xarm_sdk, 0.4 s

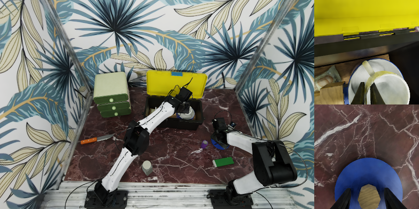R 304 -336 28, 35 -36 -87, -73 -69 0, 50. L 473 -107 122, 49 -32 -81, -29 -94 20, 7. Camera -102 68 904, 61 -2 -79, -1 -100 1
right.set_servo_cartesian([304.4, -336.5, 27.9, -179.8, -30.1, -46.6])
right.set_gripper_position(481)
left.set_servo_cartesian([472.7, -106.8, 122.2, 166.4, -33.5, -9.8])
left.set_gripper_position(70)

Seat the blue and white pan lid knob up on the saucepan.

right.set_servo_cartesian([305.6, -337.5, 26.1, -179.9, -29.9, -46.1])
right.set_gripper_position(0)
left.set_servo_cartesian([466.0, -110.9, 86.0, 169.2, -30.8, -12.2])
left.set_gripper_position(0)
